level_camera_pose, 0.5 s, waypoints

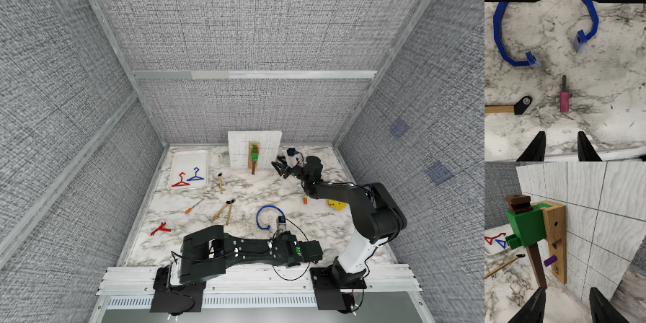R 171 622 522, -71 16 68, 69 0 72, 45. L 152 735 165, 6 93 37, 100 -4 -7, 33. Camera 796, 0 77 64, 100 0 0
R543655380429516568569500572045 L538684291506593537600496493033

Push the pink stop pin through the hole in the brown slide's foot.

L539691294508592537600495493034
